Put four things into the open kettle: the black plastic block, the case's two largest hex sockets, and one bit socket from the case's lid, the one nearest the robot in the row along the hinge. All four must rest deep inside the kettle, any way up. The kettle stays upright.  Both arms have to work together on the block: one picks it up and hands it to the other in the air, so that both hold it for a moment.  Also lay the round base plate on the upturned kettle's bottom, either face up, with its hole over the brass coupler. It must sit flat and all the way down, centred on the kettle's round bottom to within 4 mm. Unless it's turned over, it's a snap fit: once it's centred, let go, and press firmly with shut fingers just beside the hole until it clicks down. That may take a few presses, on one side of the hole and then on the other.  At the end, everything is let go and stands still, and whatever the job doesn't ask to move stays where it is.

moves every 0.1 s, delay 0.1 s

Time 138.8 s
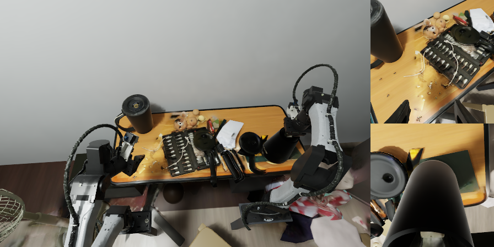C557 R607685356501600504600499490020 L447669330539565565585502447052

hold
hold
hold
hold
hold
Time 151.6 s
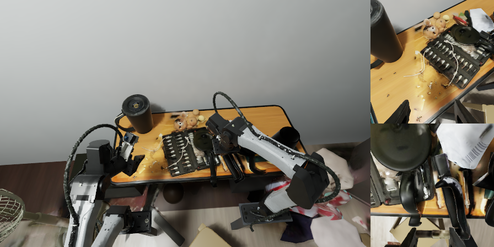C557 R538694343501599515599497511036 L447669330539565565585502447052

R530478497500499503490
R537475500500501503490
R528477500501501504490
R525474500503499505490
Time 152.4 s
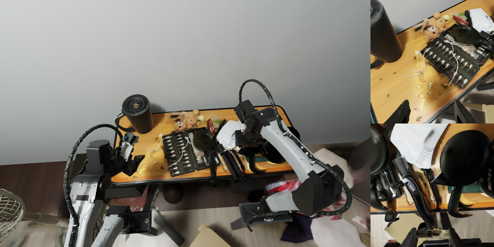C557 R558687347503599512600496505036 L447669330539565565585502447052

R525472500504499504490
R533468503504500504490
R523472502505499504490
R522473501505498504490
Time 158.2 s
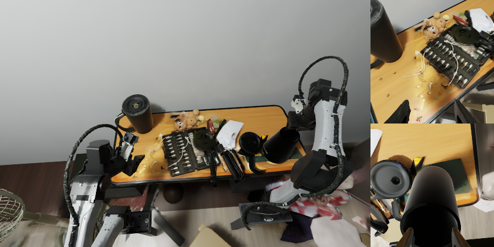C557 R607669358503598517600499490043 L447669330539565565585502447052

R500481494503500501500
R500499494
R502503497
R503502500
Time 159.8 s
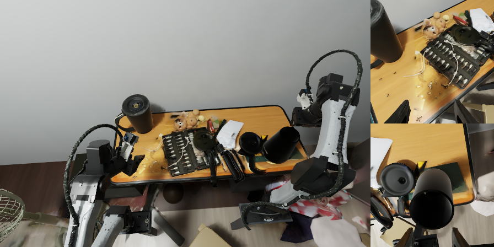C557 R607665356502598519600500490043 L447669330539565565585502447052

hold
hold
hold
hold
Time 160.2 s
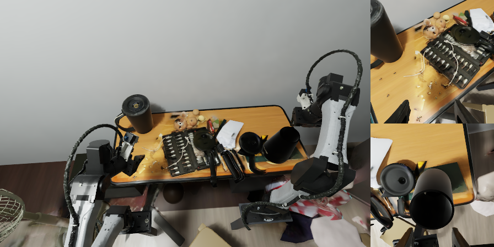C557 R607665356502598519600500490043 L447669330539565565585502447052

hold
hold
hold
hold
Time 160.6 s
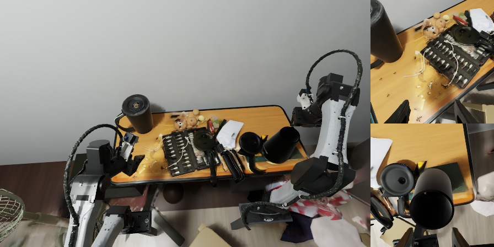C557 R607665356502598519600500490043 L447669330539565565585502447052

done
